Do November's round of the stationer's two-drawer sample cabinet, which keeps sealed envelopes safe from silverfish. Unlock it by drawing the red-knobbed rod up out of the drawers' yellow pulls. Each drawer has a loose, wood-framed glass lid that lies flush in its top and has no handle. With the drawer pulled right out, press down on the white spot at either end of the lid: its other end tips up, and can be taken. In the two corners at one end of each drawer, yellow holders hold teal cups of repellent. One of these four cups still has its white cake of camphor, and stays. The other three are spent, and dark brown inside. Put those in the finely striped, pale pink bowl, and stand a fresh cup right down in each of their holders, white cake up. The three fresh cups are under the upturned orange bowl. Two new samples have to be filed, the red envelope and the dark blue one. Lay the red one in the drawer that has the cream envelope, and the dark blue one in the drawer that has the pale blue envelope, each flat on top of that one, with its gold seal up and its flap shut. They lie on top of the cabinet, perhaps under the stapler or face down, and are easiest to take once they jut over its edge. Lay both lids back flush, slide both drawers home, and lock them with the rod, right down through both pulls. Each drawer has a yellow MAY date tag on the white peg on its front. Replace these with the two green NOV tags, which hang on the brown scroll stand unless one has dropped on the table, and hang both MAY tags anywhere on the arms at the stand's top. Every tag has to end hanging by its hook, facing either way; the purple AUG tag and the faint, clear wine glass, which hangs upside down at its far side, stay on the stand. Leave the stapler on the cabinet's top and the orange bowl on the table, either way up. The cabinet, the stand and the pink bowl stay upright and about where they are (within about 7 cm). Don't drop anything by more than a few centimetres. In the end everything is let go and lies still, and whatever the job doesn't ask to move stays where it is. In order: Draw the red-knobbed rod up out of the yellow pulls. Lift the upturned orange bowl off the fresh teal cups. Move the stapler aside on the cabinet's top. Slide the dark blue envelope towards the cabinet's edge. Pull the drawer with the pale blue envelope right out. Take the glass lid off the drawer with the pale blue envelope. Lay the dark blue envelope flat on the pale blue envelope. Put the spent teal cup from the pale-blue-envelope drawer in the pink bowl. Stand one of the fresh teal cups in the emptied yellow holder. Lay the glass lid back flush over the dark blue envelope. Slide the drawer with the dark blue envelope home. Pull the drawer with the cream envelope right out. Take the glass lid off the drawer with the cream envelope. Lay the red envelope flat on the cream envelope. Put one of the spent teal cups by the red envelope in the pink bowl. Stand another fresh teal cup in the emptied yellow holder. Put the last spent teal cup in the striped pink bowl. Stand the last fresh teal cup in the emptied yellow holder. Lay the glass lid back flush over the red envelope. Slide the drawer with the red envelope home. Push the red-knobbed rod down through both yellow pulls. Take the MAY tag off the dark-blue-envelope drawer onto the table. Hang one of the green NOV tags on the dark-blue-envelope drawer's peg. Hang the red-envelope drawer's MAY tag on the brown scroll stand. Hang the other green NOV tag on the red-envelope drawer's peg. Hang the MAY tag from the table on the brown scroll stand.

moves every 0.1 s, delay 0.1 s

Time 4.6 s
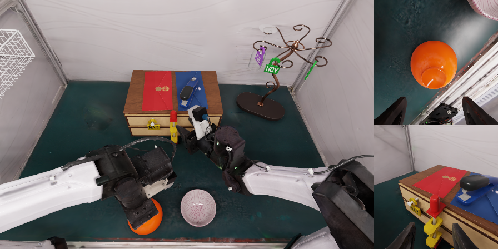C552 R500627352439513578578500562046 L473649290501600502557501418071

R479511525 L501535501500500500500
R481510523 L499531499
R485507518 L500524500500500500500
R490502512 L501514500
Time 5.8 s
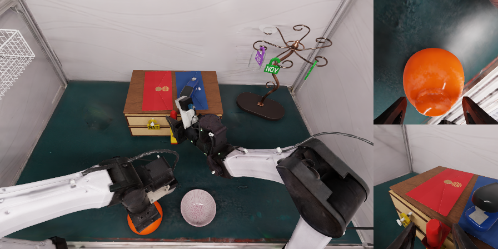C552 R492630362438514578578500562046 L473660290500600501556501417071

R500503501
hold
hold
hold
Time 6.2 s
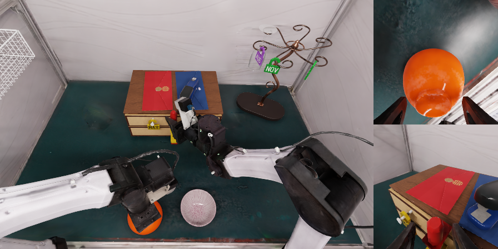C552 R492631362438515577578500562046 L473660290501600501556501417071

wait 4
R500499500501500501495 L499500500500500500495
R500499500501500501495 L499500500500500500495
R501496500500500500489 L497495498499500501489
R501494499499501499489 L496489497498500502489
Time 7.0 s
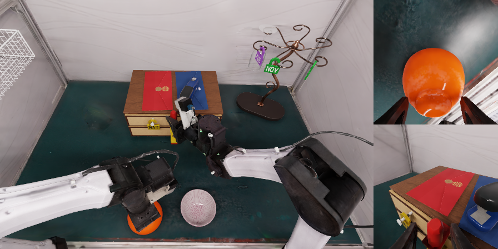C552 R492631362438513578578500562038 L473660290500600501556501417062

R502489499498501498489 L495480496498500503489
R502485498497500497489 L496472498499500502489
R503470497497500498489 L501462503501500499489
R503456496498500499489 L502456506502499497489
